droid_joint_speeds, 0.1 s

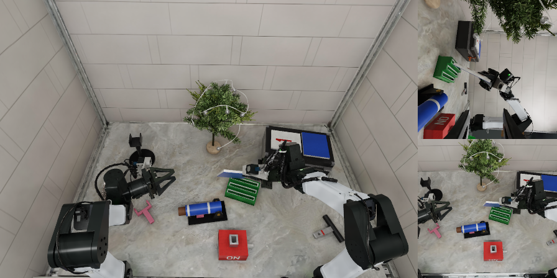R joints 15 92 54 -7 -45 -65, 354 -89 153, 29 80 -52, -91 7 -42, 9. L joints 6 90 24 61 68 -88, 322 177 190, 45 -89 -3, 5 -1 100, 40. Camera -129 54 922, 65 -1 -76, 0 -100 1

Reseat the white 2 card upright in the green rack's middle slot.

[0.24, 0.16, -0.30, 1.21, -0.17, -0.39, 1.00, -0.08, 0.05, 0.04, 0.03, -0.02, -0.03, 0.59]
